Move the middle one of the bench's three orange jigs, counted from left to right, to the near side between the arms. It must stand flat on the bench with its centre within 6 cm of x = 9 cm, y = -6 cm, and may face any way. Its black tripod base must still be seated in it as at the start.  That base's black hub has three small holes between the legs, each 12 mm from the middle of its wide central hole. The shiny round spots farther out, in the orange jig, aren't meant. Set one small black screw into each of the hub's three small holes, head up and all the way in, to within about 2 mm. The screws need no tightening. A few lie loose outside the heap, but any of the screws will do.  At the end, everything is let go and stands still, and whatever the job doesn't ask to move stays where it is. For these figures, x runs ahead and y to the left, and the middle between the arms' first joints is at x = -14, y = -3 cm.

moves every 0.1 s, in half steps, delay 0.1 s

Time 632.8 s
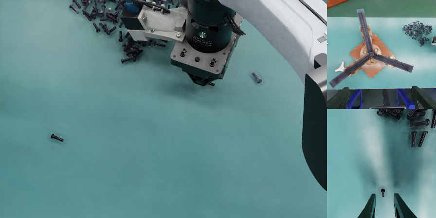C563 R516705368499600501535499594028 L420632358511588547598497483092

R502518491497492496500
R506520491495494497500
R508520488495498497500
R508522488495498497500
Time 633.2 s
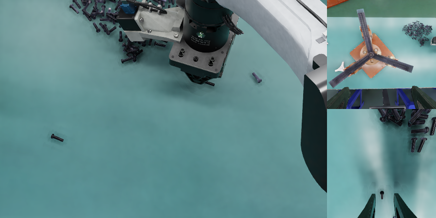C563 R516705368499600502532498595028 L420632358511588547598497483092

R510522488495500495500
R510518488495500495500
R510518488495500497500
R510520488495500497500
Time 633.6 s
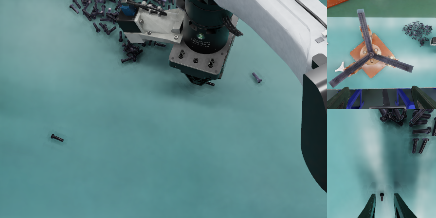C563 R516706368499600502532498595028 L420632358511588547598497483092

R509520486495500495500
R507512493
R505508495
R505508495
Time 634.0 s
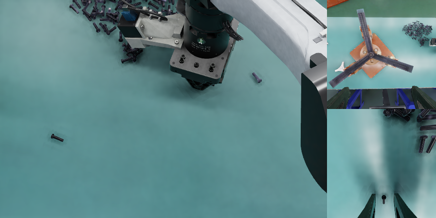C563 R516707367499600501532499595028 L420632358511588547598497483092

R505508495
R505508495
R505508495
R505506497
R504504499
hold
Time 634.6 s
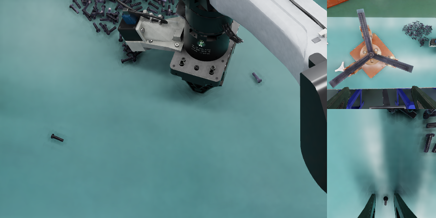C563 R516708367500600500532500595028 L420632358511588547598497483092

hold
R502502500500500500472
R502502500500500500472
R504502497498500500493
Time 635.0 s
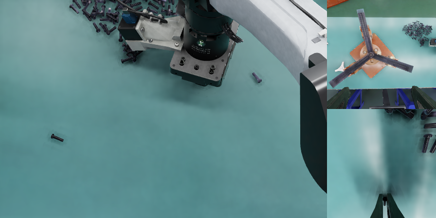C563 R516708367500600501532499595007 L420632358511588547598497483092

R504502497
R504502497
R504502497
R502486498
R501472496
R500460502500514502497
R498452511505528503497
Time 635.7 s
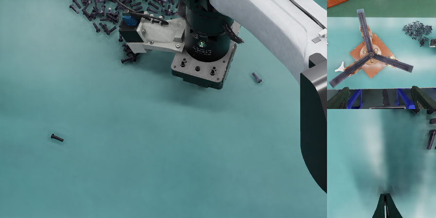C563 R517707366501600499532501595005 L420632358511588547598497483092

R502444518507560503497
R510440518507588503497
R517438523507618503497
R523438522507638503497
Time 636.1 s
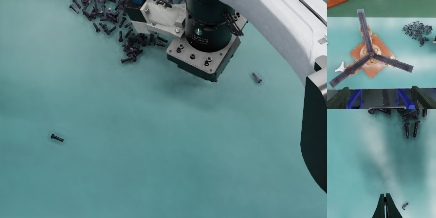C563 R517701366502600498555501583005 L420632358511588547598497483092

R530436529507652503497
R537438529507660503497
R535446530507652503497
R532456526504642501497
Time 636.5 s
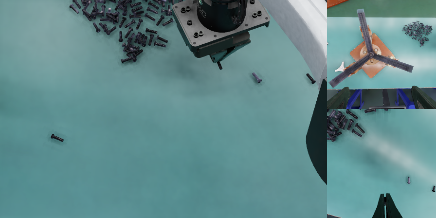C563 R519692367502600499596499529005 L420632358511588547598497483092

R526464529505628505497
R522468538509616506497
R528466535510622508497
R535464534510630510497
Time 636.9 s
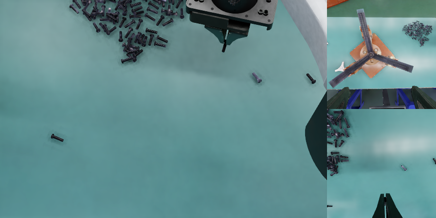C563 R520687372501600501595499470005 L420632358511588547598497483092

R547464529508642511497
R554460526507652513497
R558460525506648511497
R560458523506640511497
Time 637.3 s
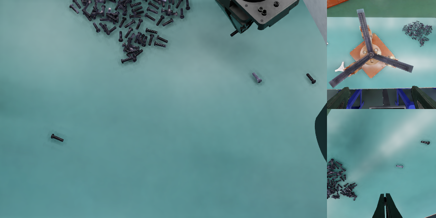C563 R526687377500600501557501418005 L420632358511588547598497483092

R553466520506616507497
R549478519503594505497
R539490510500566502497
R533506503496548501497
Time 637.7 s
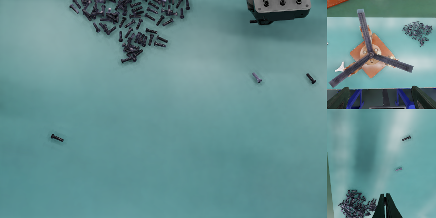C563 R533687380500600501506501400005 L420632358511588547598497483092

R528530498494532499497
R527548494494524499497
R526552497498518500497
R523534501504514501497
